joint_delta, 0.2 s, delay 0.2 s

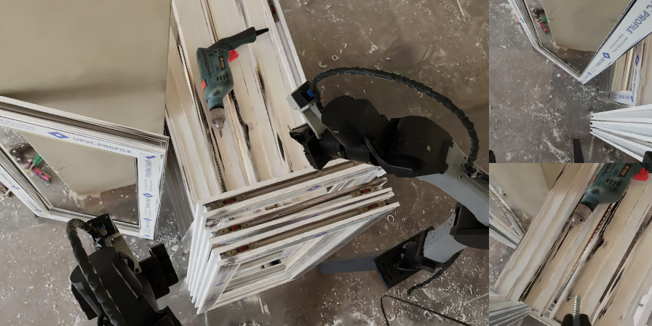R joints 41 109 125 -72 12 18, 366 -32 902, 54 22 -81, 34 -94 -2, 6. L joints 12 76 98 -83 6 10, 276 350 921, 50 -1 -86, 0 -100 1, 93. Camera 225 317 1612, 17 -30 -94, -43 -88 21

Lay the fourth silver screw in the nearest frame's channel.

R550400490427428324497
